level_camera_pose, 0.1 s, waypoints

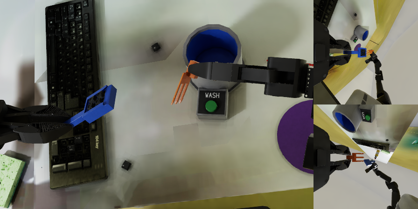R -67 597 246, -96 16 24, -24 -91 -33, 16. L -312 639 180, 99 16 1, 9 -52 -85, 15. Camera 849, -21 93 30, 98 22 0
R483649311404516524476409467016 L422660295599516501509448415015

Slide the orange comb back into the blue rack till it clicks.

R478644312406491532491414449000 L418654299600510498504444417000
